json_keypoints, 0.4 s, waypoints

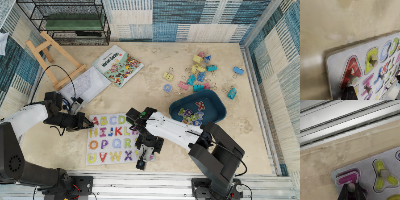R 128 -27 25, -42 5 -91, 29 95 -8, 8. L 249 244 18, 3 -64 -77, 6 -77 64, 0. Camera 47 -41 791, 40 2 -92, 2 -100 -1
{"right": {"points": [178.0, -33.2, 134.1, 124.0, -40.7, 26.2, 132.1, -14.0, 23.9]}, "left": {"points": [245.4, 320.2, 110.6, 249.5, 236.1, 24.5, 248.3, 251.5, 11.8]}}

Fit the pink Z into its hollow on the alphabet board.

{"right": {"points": [174.3, -29.9, 132.8, 121.4, -33.8, 24.7, 127.3, -14.1, 23.0]}, "left": {"points": [241.8, 320.7, 102.4, 243.1, 241.8, 11.4, 241.6, 257.9, -0.3]}}
